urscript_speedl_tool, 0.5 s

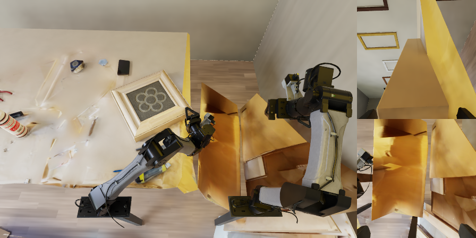R 371 623 398, -2 90 44, 100 3 -1, 92. L 55 913 570, -40 3 92, -1 100 -4, 80. Camera 936, 1 86 51, 100 -1 0

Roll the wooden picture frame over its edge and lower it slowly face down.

speedl(in_tool([0.000, 0.000, 0.000, 0.00, 0.00, 0.00]), a=5) # right
rq_move(0) # right
speedl(in_tool([0.001, 0.002, 0.004, 0.00, 0.00, 0.00]), a=5) # left
rq_move(35) # left
